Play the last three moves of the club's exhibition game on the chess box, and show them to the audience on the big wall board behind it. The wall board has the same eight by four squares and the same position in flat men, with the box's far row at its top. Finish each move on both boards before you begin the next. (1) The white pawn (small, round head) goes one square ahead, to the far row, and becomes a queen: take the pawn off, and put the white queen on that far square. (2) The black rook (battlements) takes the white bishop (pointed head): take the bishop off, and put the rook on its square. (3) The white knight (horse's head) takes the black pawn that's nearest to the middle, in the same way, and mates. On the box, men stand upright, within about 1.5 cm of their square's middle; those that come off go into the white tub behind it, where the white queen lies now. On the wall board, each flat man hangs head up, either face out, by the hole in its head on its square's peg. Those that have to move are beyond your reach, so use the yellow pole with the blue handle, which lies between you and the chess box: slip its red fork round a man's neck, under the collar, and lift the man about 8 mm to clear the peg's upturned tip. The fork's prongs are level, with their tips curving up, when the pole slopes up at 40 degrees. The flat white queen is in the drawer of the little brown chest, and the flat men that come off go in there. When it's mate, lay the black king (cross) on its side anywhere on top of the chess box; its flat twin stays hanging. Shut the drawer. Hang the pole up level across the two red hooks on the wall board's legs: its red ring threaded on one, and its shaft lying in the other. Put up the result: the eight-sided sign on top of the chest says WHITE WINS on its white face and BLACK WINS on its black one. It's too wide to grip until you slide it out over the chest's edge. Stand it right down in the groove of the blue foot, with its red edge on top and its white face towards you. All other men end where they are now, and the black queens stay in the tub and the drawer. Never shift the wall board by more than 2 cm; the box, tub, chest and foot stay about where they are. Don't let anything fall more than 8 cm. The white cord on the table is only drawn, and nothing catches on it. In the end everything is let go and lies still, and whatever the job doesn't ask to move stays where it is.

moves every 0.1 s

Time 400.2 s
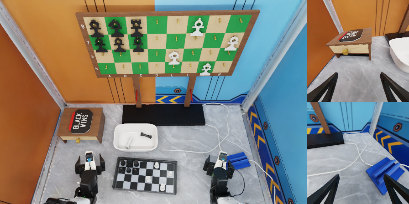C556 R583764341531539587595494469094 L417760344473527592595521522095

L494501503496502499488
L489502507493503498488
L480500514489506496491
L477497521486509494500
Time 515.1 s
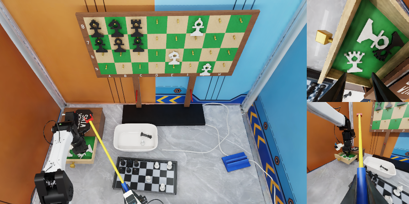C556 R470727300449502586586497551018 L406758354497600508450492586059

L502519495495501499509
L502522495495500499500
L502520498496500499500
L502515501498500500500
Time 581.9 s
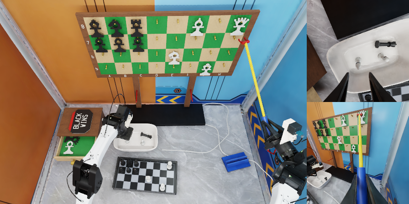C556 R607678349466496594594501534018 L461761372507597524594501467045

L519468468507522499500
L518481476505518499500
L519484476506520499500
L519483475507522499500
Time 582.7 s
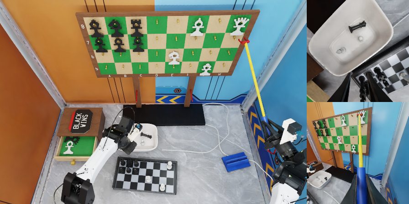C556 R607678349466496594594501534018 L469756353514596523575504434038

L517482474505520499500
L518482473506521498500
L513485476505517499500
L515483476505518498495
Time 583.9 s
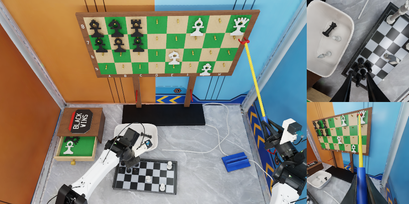C556 R607678349466496594594501534018 L476754337519596519548508413033

L504503500
L503499501
L503499501
L503498501
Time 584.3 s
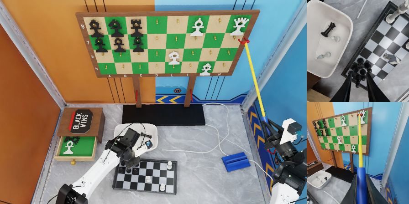C556 R607678349466496594594501534018 L476754337519596518547507412033

L504497501
L504497501
L504497501
L503497501
L503498501
L503498501
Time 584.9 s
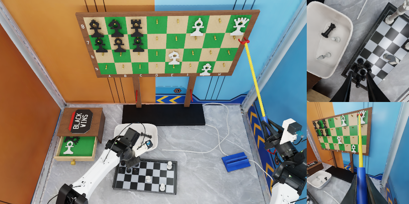C556 R607678349466496594594501534018 L476754337520596518547507412033

L502499500
L502499500
L502499500
L502499500
L502499500
L501499501
L501499501
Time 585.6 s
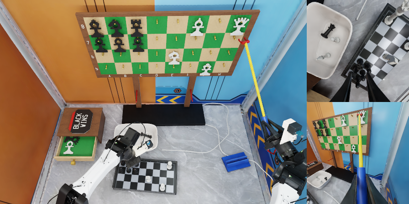C556 R607678349466496594594501534018 L477754337520596518547506412033

hold
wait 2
L501509500498499501500
L501518500496499503500
L500518500496499503500
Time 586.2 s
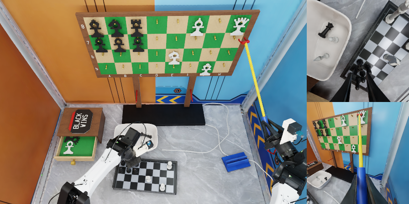C556 R607678349466496594594501534018 L477757337519597515546505412033

L499519500496499503500
L499515500496499502500
L499513500497499502500
L500513502497499502500
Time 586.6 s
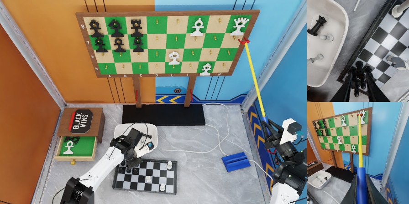C556 R607678349466496594594501534018 L477762337516598511546502411033

L502510503
L502507505
L500507501499499501500
L498506498498499501500
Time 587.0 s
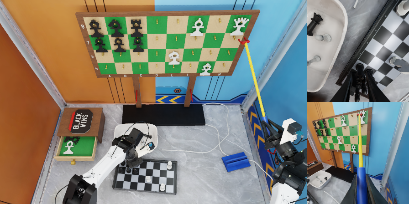C556 R607678349466496594594501534018 L477765338515598509546501411033

L497507496
L497507496
L498506496
L497506496
L498506496
L498506496
L498506496
L497506496
L498506496
L498504497
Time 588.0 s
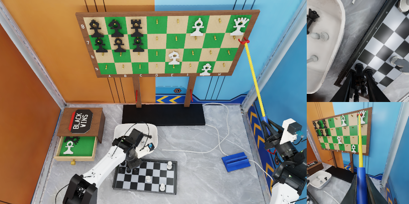C556 R607678349466496594594501534018 L477766337515599508546500411033

L499502499
L499502499
L499501499
L499502499
L499501498
L500501498
L499501498
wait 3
L499501499499499501495
L500500499499499501495
L500500500500499501494
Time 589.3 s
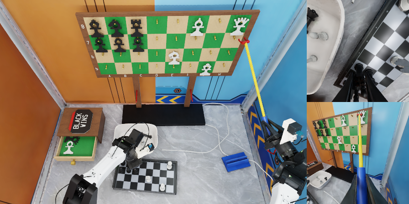C556 R607678349466496594594501534018 L477766337515599508546500411028

L499500500500499501494
L499500500500499501494
L499500500500499501494
L499500500500499501494
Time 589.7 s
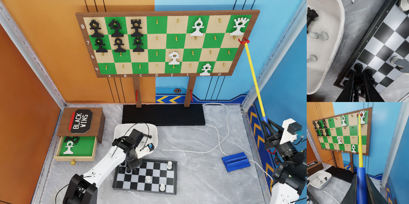C556 R607678349466496594594501534018 L477766337515599508546500411022

L499500500500499501495
L499500500500499501495
L499500500500500501507
hold
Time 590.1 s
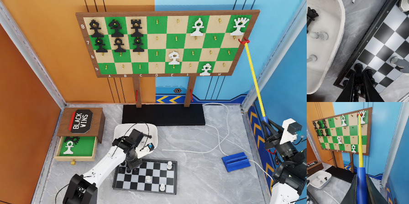C556 R607678349466496594594501534018 L477766337515599508547500412021

L498490498502500499500
L497481496504500498500
L501462499509500496500
L505444504514501493500
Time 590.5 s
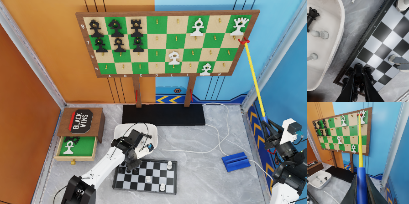C556 R607678349466496594594501534018 L476763336516598510547501412021

L521449503512504494500
L534463500508508496500
L540480497503509499500
L541495495499509501500
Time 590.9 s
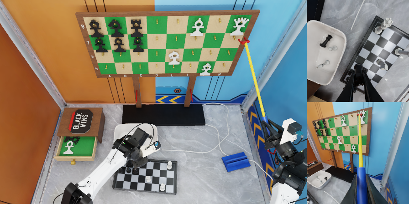C556 R607678349466496594594501534018 L487751336522596517540507409021

L539504496497509502500
L540504496498509502500
L527500497499506501500
L521507497498505502500
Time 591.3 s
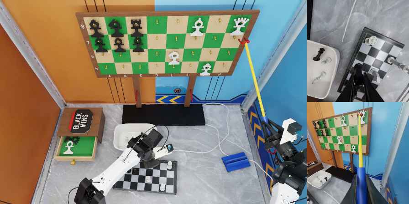C556 R607678349466496594594501534018 L499754334522597513531505405021

L514515498496504504500
L512518501496503504500
L506521500495502504500
L503517498496502504500
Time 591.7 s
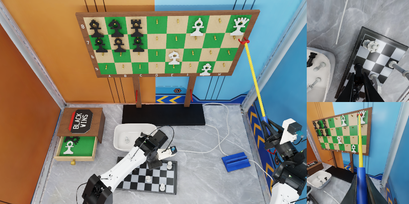C556 R607678349466496594594501534018 L502761334517598507530502404021

L501513499497501503500
L502508501
L502508500499501501500
L502507501499501501500
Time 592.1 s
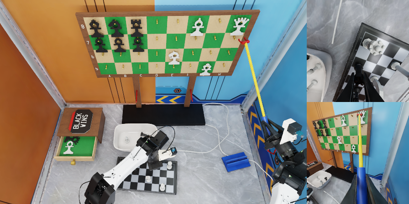C556 R607678349466496594594501534018 L502764334515599505530500404021

L502508500
L502509500498501502500
L503506502500501500500
L505503504
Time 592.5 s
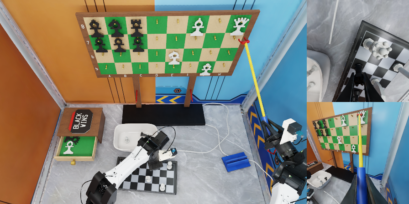C556 R607678349466496594594501534018 L502766334514599503530499404021

L505500504
L504500503
L504500503
L504500503
L504500503
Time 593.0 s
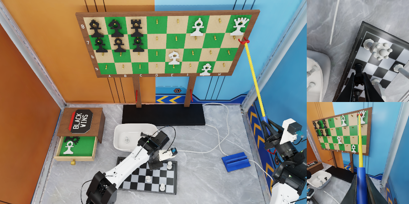C556 R607678349466496594594501534018 L502766335514599504530499404021

L503500502
L503500502
L503500502
L503500502
L503500502
L503500502
L503500501
L502500501
